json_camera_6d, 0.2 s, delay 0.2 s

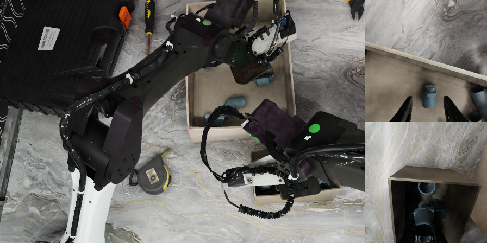R 193 101 778, 6 29 95, -16 -94 30, 23. L 173 -120 877, 67 15 73, 27 87 -42, 45. Camera 868, -15 -36 -92
{"right": {"position": [0.193, 0.101, 0.778], "rotation": [-0.986, 0.169, 0.005, -0.159, -0.941, 0.300], "gripper": 0.023}, "left": {"position": [0.173, -0.120, 0.877], "rotation": [0.696, -0.472, -0.542, 0.265, 0.870, -0.416], "gripper": 0.045}}

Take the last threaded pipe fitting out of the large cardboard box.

{"right": {"position": [0.194, 0.109, 0.810], "rotation": [-0.978, 0.193, 0.074, -0.153, -0.917, 0.370], "gripper": 0.012}, "left": {"position": [0.185, -0.105, 0.917], "rotation": [0.729, -0.480, -0.488, 0.248, 0.850, -0.466], "gripper": 0.045}}
